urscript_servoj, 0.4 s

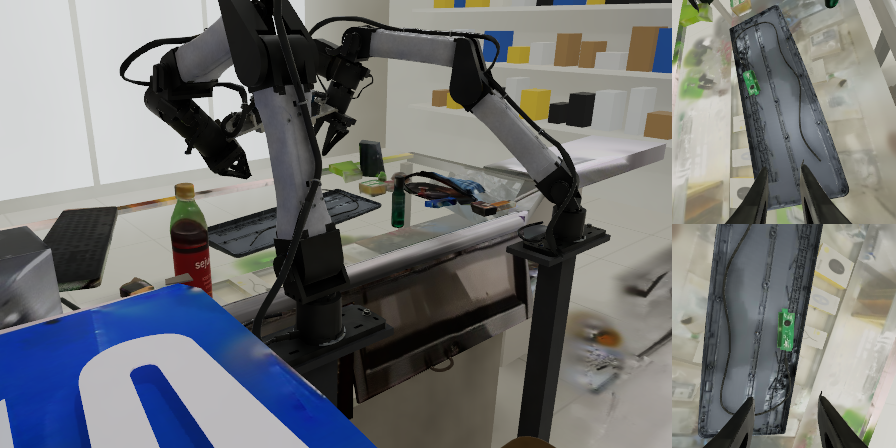R joints 27 137 142 -75 -13 -81, 459 -32 162, 21 37 -91, 90 30 32, 41. L joints 3 104 83 -56 46 102, 381 203 159, 19 -71 -68, -93 11 -36, 21. Camera -574 734 425, 74 -59 -33, -62 -78 0
servoj([0.4709, 2.3891, 2.4828, -1.3060, -0.2247, -1.4193]) # right
rq_move(141) # right
servoj([0.0439, 1.8109, 1.4423, -0.9857, 0.8051, 1.7788]) # left
rq_move(197) # left

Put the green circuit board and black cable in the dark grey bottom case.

servoj([0.4709, 2.3942, 2.4828, -1.3060, -0.2248, -1.4193]) # right
rq_move(137) # right
rq_move(194) # left
